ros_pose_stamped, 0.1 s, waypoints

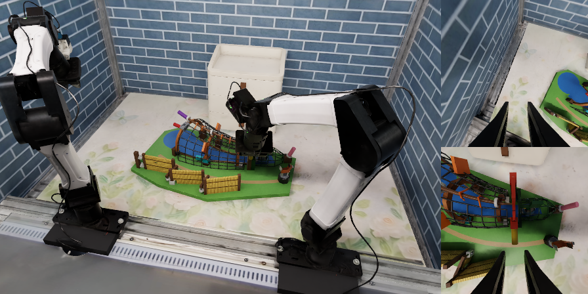R 250 -105 127, 50 8 -86, 16 -99 0, 29. L 262 445 290, 54 19 -82, 34 -94 1, 31. Camera -467 -153 704, 77 15 -62, 20 -98 0
right_pose: {position: {x: 0.2502, y: -0.1053, z: 0.1267}, orientation: {x: -0.963, y: -0.075, z: -0.259, w: 0.021}}
right_gripper: {position: 0.0291}
left_pose: {position: {x: 0.2618, y: 0.4453, z: 0.2901}, orientation: {x: -0.940, y: -0.164, z: -0.296, w: 0.049}}
left_gripper: {position: 0.0306}

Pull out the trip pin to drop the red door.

right_pose: {position: {x: 0.2572, y: -0.1021, z: 0.1194}, orientation: {x: -0.964, y: -0.075, z: -0.254, w: 0.020}}
right_gripper: {position: 0.0294}
left_pose: {position: {x: 0.2616, y: 0.4452, z: 0.2902}, orientation: {x: -0.941, y: -0.163, z: -0.293, w: 0.050}}
